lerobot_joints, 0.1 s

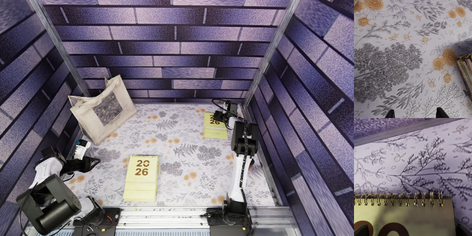R joints -9 137 96 -5 -13 7, 603 -372 23, 72 8 -69, -10 -97 -22, 85. L joints 42 73 41 -50 44 50, 234 360 103, 54 -44 -72, -31 -90 31, 42. Camera -124 -55 882, 64 -1 -77, 0 -100 1
{"right_j1.pos": -9.2, "right_j2.pos": 136.5, "right_j3.pos": 95.6, "right_j4.pos": -4.6, "right_j5.pos": -12.6, "right_j6.pos": 6.9, "right_grip.pos": 90, "left_j1.pos": 42.3, "left_j2.pos": 73.0, "left_j3.pos": 41.0, "left_j4.pos": -50.2, "left_j5.pos": 44.2, "left_j6.pos": 50.4, "left_grip.pos": 45}

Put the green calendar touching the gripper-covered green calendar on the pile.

{"right_j1.pos": -4.8, "right_j2.pos": 136.5, "right_j3.pos": 94.8, "right_j4.pos": -5.1, "right_j5.pos": -13.7, "right_j6.pos": 7.1, "right_grip.pos": 91, "left_j1.pos": 42.3, "left_j2.pos": 73.0, "left_j3.pos": 41.0, "left_j4.pos": -50.2, "left_j5.pos": 44.2, "left_j6.pos": 50.4, "left_grip.pos": 45}
